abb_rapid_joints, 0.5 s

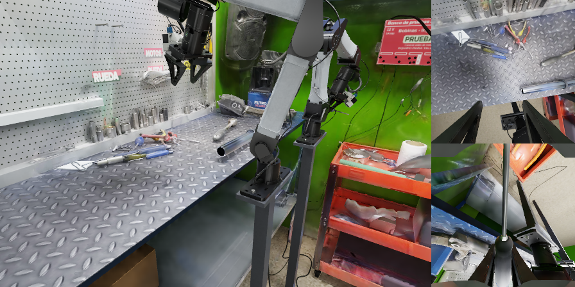R joints -105 84 57 -75 -13 29, -12 -421 85, 28 14 -95, -69 72 -10, 25. L joints 20 72 88 -84 12 28, 245 281 269, 41 -7 -91, -17 -99 0, 65. Camera -231 826 352, 53 -77 -36, -83 -56 0
T_ROB_R: MoveAbsJ [-105.0,84.2,56.7,-74.6,-13.4,29.0], vmax, fine, tool0;
T_ROB_R: g_MoveTo 25.0;
T_ROB_L: MoveAbsJ [20.2,72.5,88.3,-84.2,12.1,27.5], vmax, fine, tool0;
T_ROB_L: g_MoveTo 64.7;

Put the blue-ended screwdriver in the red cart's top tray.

T_ROB_R: MoveAbsJ [-126.7,107.9,64.8,-57.1,-3.7,39.1], vmax, fine, tool0;
T_ROB_R: g_MoveTo 11.7;
T_ROB_L: MoveAbsJ [20.0,72.9,88.3,-84.1,11.8,27.3], vmax, fine, tool0;
T_ROB_L: g_MoveTo 65.0;
